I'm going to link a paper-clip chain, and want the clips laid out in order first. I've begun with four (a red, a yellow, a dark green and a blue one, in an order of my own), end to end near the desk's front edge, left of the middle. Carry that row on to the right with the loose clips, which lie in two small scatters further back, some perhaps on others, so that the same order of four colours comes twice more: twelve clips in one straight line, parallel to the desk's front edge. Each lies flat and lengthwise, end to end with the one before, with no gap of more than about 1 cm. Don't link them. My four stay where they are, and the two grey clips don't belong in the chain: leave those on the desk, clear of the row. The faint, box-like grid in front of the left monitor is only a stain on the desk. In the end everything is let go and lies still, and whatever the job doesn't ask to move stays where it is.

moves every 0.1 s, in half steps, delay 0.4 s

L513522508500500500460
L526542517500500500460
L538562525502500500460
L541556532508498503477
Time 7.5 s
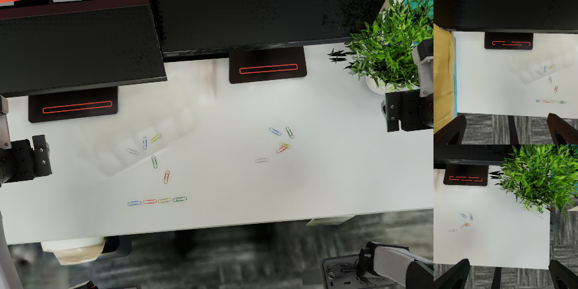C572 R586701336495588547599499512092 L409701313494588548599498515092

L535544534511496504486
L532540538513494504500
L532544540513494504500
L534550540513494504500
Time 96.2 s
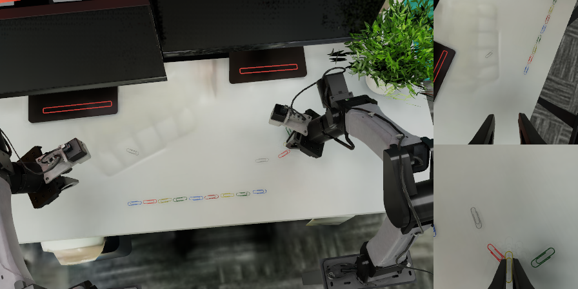C572 R540774339450586498528519594009 L423732308544587523548499412028

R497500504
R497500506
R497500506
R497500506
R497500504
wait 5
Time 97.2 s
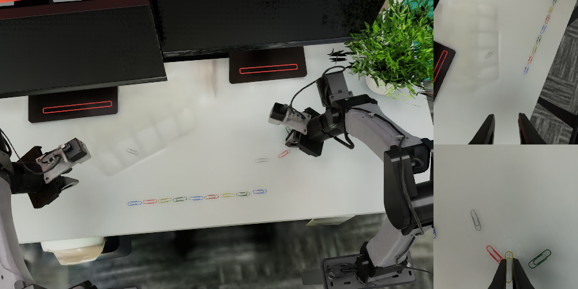C572 R540773339450586498528518594009 L423732308544587523548499412028

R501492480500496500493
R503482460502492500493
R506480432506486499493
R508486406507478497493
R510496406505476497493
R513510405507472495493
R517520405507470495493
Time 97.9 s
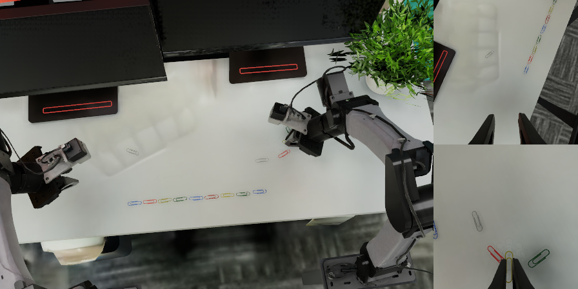C572 R540771338449586500527516595009 L423732308544587523548499412028

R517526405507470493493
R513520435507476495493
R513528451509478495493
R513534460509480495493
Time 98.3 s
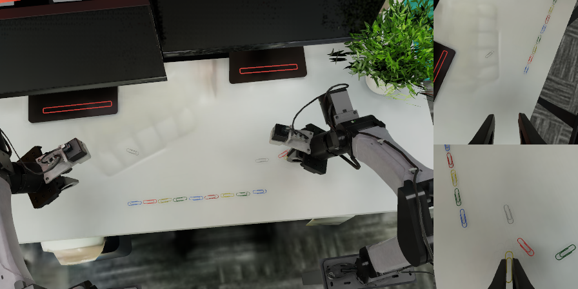C572 R540768326449586500517511598009 L423732308544587523548499412028

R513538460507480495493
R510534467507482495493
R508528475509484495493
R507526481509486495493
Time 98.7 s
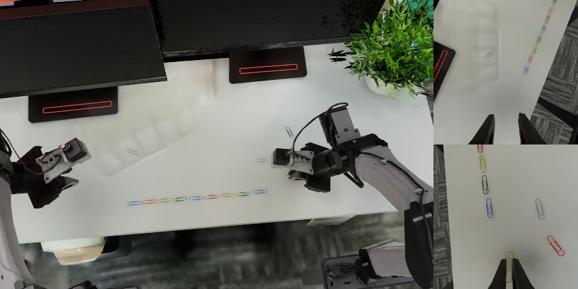C572 R541770316449586497507507600009 L423732308544587523548499412028

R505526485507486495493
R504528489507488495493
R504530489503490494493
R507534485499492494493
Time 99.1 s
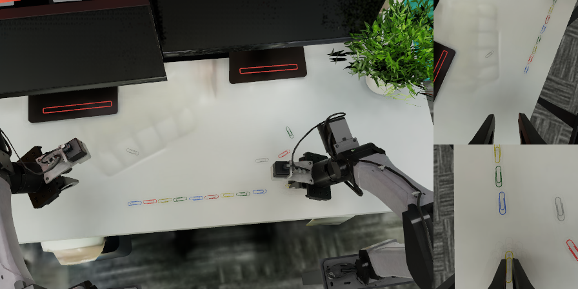C572 R541773312449586496499505600009 L423732308544587523548499412028

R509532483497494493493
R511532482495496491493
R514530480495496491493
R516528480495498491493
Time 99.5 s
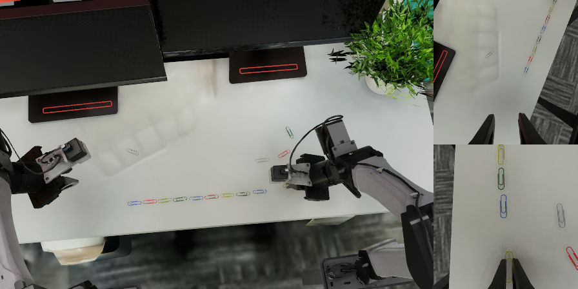C572 R539774313449586498495500600009 L423732308544587523548499412028

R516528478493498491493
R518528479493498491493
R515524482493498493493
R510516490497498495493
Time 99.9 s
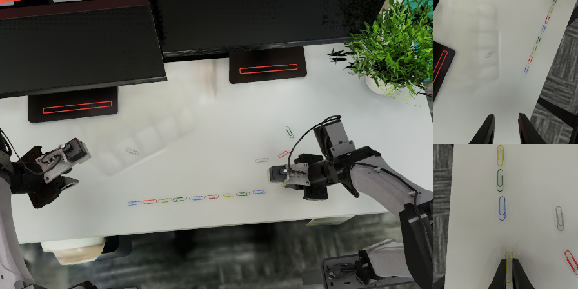C572 R539775313448585498494498600009 L423732308544587523548499412028

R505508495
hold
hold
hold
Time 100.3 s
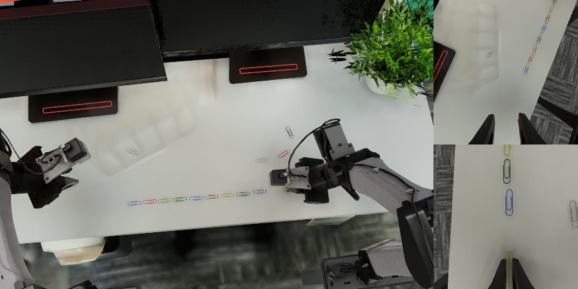C572 R540777311451587496493501600009 L423732308544587523548499412028

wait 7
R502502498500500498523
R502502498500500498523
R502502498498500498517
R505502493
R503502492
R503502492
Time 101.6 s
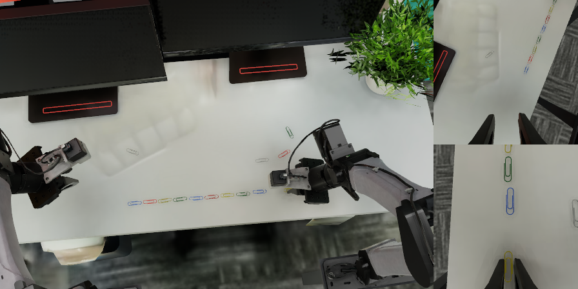C572 R540778311451587496493500600021 L423732308544587523548499412028

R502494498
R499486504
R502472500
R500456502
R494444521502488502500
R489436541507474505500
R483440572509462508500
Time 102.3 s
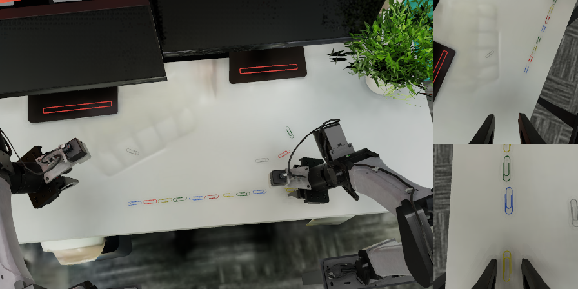C572 R541778311452587496493501600030 L423732308544587523548499412028

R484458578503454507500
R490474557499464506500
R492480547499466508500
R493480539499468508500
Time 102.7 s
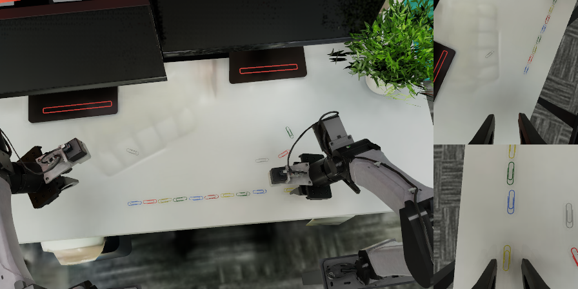C572 R540772313454588491485502599030 L423732308544587523548499412028

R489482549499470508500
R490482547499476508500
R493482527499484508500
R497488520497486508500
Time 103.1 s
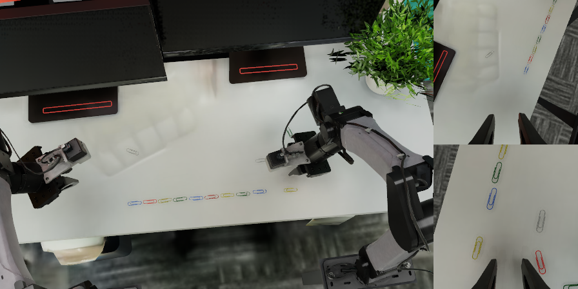C572 R539771323457589483467502594030 L423732308544587523548499412028

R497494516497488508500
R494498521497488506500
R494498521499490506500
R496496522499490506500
